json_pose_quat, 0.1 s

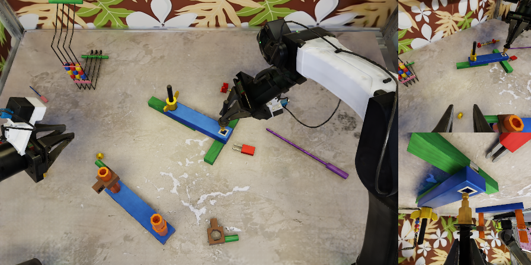R 365 -55 115, -17 69 -70, -97 -25 -1, 12. L 278 263 187, 68 -60 -41, -66 -75 1, 24. Camera -6 -5 720, 48 1 -88, 1 -100 -1
{"right": {"position": [0.365, -0.055, 0.115], "rotation": [0.241, -0.732, 0.563, 0.300], "gripper": 0.012}, "left": {"position": [0.278, 0.263, 0.187], "rotation": [0.194, 0.786, -0.296, 0.507], "gripper": 0.024}}

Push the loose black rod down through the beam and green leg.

{"right": {"position": [0.364, -0.056, 0.112], "rotation": [0.238, -0.731, 0.564, 0.302], "gripper": 0.000}}
